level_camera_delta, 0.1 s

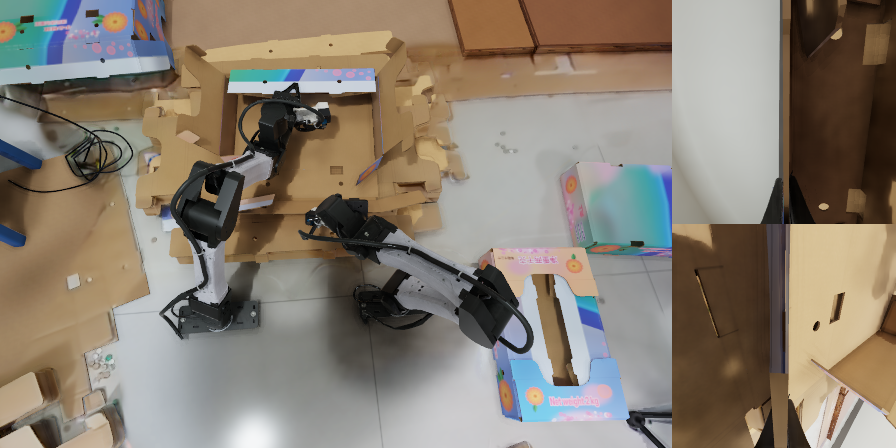R 70 886 389, 4 70 71, -2 -71 70, 3. L -84 808 699, 23 7 97, 2 100 -8, 3. Camera 1017, 3 93 36, 100 -3 0

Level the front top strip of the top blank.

R500500500500500500497 L504504493503501501497
